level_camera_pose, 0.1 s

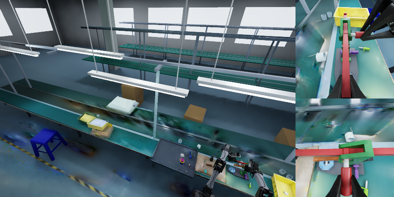R 1159 1552 918, 27 72 64, 91 2 -41, 18. L 1076 1554 1009, 79 52 -33, -39 1 -92, 12. Camera 1754, 0 54 84, 100 0 0
R790888479527572564591502459018 L769888502579552467461501408012

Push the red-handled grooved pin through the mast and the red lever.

R790888480522570568592508462014 L769888502579552467460501408006
